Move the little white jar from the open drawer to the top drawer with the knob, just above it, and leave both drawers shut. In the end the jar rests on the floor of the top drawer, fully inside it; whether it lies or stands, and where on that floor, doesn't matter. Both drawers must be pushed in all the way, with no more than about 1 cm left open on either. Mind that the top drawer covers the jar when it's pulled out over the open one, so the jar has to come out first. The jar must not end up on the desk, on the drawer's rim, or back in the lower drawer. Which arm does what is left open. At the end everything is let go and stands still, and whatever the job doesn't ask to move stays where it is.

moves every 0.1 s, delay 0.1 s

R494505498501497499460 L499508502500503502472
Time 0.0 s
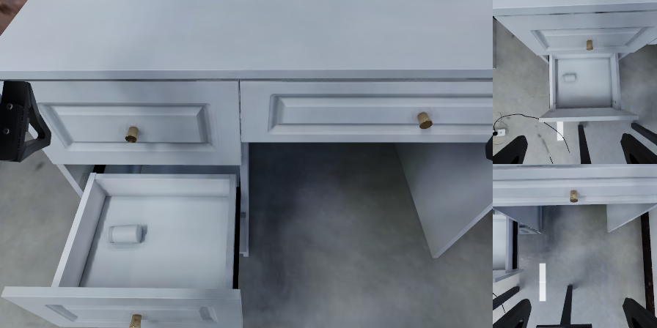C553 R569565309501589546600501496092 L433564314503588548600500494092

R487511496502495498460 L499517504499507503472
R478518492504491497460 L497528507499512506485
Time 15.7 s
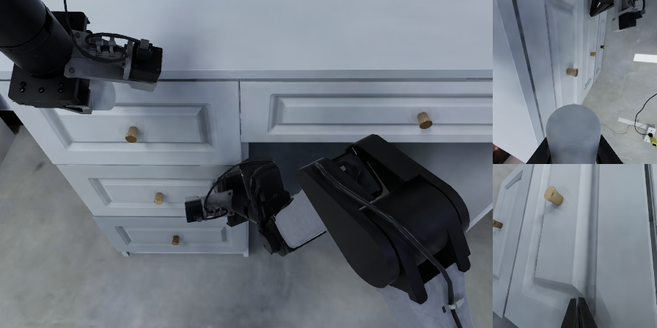C553 R479653357441551563493419559003 L445573339498592538498538408040

R510481534509505503500
R512479535509507503500
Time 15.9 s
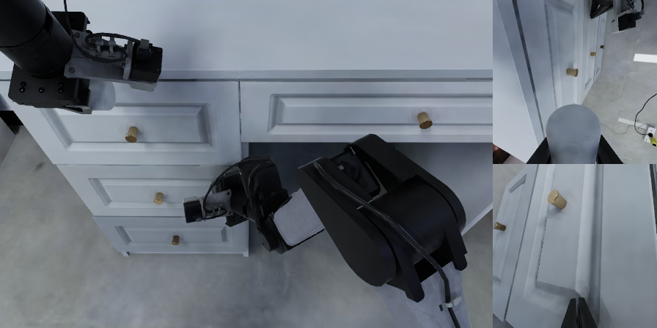C553 R478654357439552560492420560003 L445573339498592538498538408040

R514474523510508503500
R515470511511509503500
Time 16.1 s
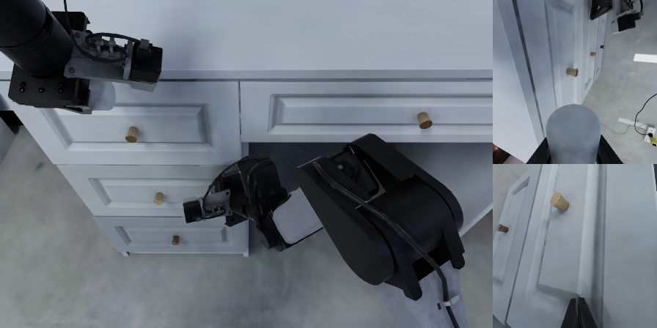C553 R477655357438552559491421561003 L445573339498592538498538408040

R515466497512509502500
R514461483511508502500
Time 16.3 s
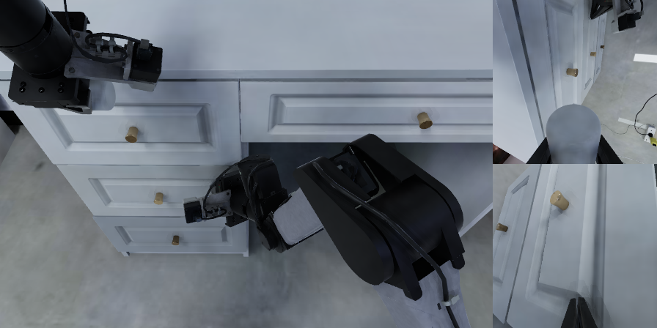C553 R479655357440552561492421560003 L445573339498592538498538408040

R506457479511505504500
R492443476515501504540
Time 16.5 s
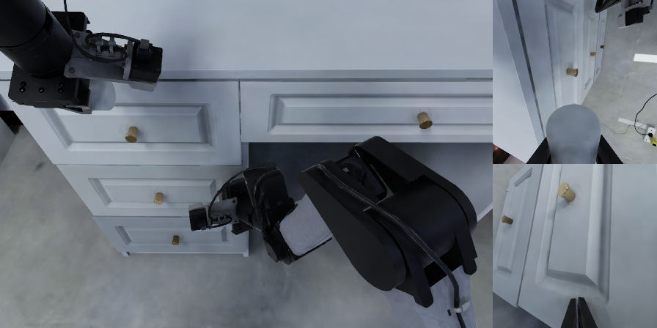C553 R482654352443553563492420560003 L445573339498592538498538408040

R484435474519498503540
R478425479523496500540
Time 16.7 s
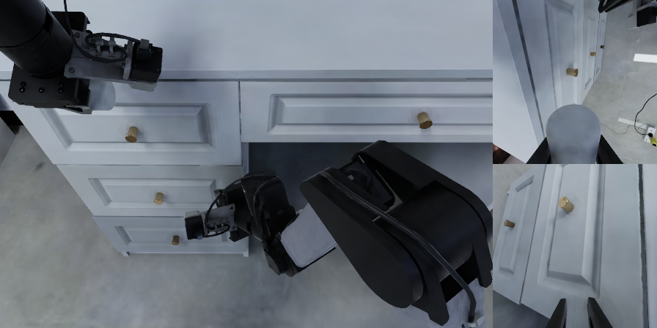C553 R480649347442551564491418556033 L445573339498592538498538408040

R473418488527494499538
R473418495529494498528
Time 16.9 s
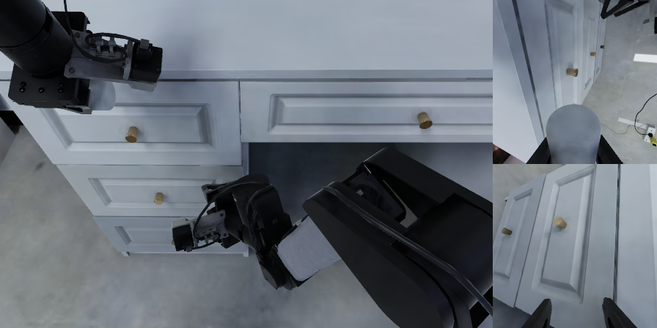C553 R475640342439545565487414549061 L445573339498592538498538408040

R476423495528494496510
R476429496526494495500
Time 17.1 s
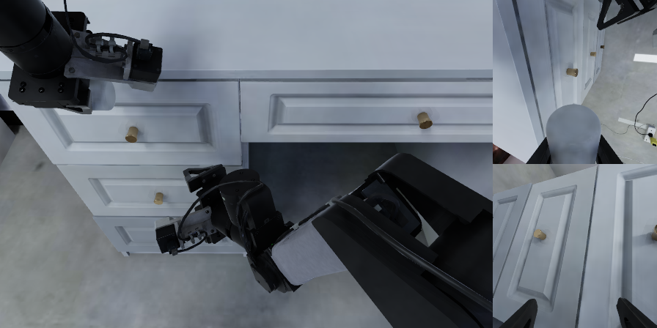C553 R469630340436538567483409537080 L445573339498592538498538408040

R475430498525494496500
R476442507521496497500
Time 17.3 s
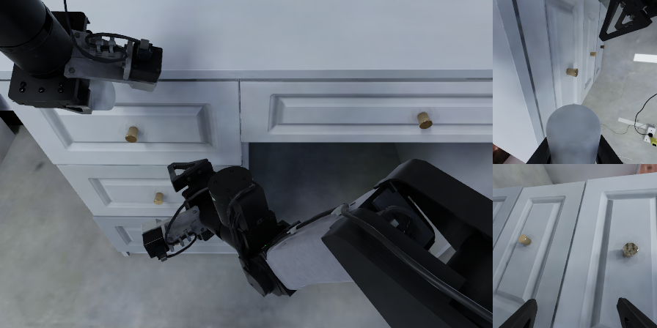C553 R465623339434533567479406526080 L445573339498592538498538408040

R479455513517499499500
R487470513512501500500
